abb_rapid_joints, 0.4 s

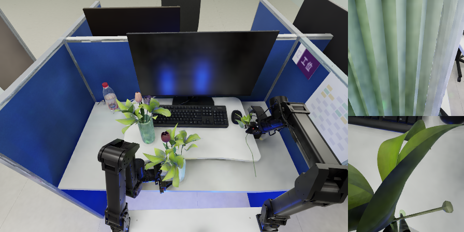R joints -7 86 82 -66 -25 -11, 338 -271 191, 32 38 -87, 18 -93 -33, 3. L joints -16 116 10 89 62 17, 205 74 54, 15 -98 -14, -99 -15 1, 72. Camera -114 72 854, 64 0 -77, -2 -100 -2
T_ROB_R: MoveAbsJ [-7.3,86.5,82.0,-65.8,-25.0,-10.6], vmax, fine, tool0;
T_ROB_R: g_MoveTo 3.1;
T_ROB_L: MoveAbsJ [-16.1,116.3,9.5,89.0,61.7,17.5], vmax, fine, tool0;
T_ROB_L: g_MoveTo 72.1;

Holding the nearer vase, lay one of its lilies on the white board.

T_ROB_R: MoveAbsJ [-6.3,104.2,97.2,-78.9,-15.0,-7.2], vmax, fine, tool0;
T_ROB_R: g_MoveTo 0.0;
T_ROB_L: g_MoveTo 65.1;
